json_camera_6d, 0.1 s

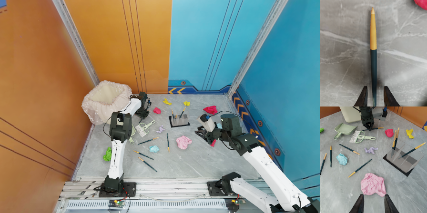R 210 134 721, -63 0 78, 63 -59 51, 29. L -137 86 1040, 1 52 86, 86 44 -27, 23. Camera 867, -1 -65 -76
{"right": {"position": [0.210, 0.134, 0.721], "rotation": [-0.458, -0.810, -0.366, 0.631, -0.586, 0.508], "gripper": 0.029}, "left": {"position": [-0.137, 0.086, 1.040], "rotation": [0.518, -0.735, 0.437, 0.855, 0.441, -0.273], "gripper": 0.023}}

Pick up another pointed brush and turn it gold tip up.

{"right": {"position": [0.210, 0.134, 0.721], "rotation": [-0.459, -0.810, -0.366, 0.631, -0.587, 0.508], "gripper": 0.029}, "left": {"position": [-0.139, 0.089, 1.048], "rotation": [0.513, -0.750, 0.418, 0.858, 0.436, -0.271], "gripper": 0.024}}
